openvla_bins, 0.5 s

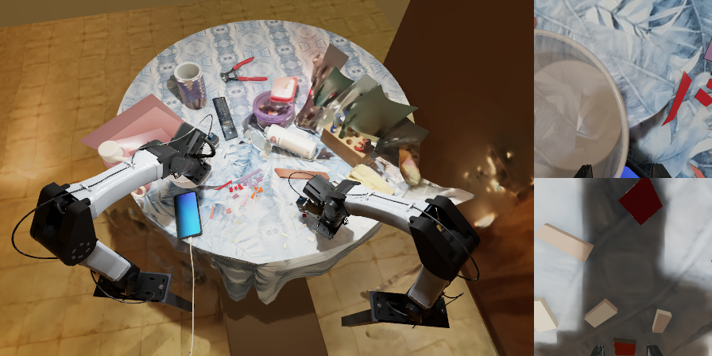R 186 163 942, 0 49 87, 59 -70 39, 27. L -208 -27 929, 11 8 99, 80 58 -13, 37. Camera 924, 1 -48 -88

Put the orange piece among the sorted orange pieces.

128 129 131 128 128 128 74 128 128 128 128 128 128 100
